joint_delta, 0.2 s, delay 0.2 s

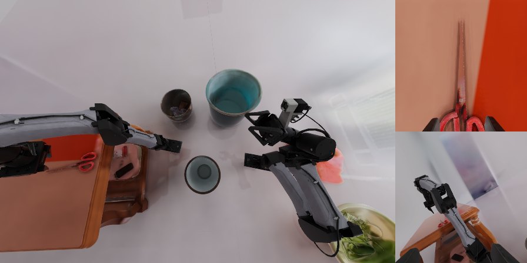R joints 25 22 22 35 -55 59, 85 -111 561, 7 94 32, 87 10 -48, 65. L joints 126 96 132 -95 4 11, -188 590 553, -24 44 -86, 91 41 -5, 43. Camera -81 0 916, 27 15 -95, 20 -98 -10

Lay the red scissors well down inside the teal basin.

R500500500500500500501 L500491490510498500499
